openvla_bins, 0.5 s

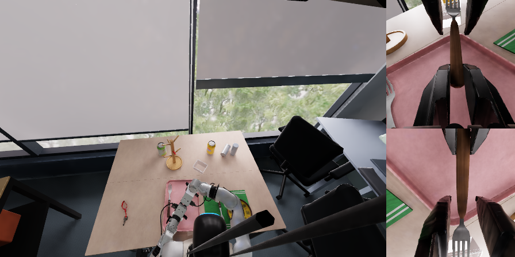R -22 393 894, -22 58 78, -85 -51 13, 25. L -50 439 877, 39 -46 80, 86 50 -13, 12. Camera 1007, 3 -70 -71

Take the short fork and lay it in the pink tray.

167 132 119 117 114 101 81 116 136 128 120 119 108 0
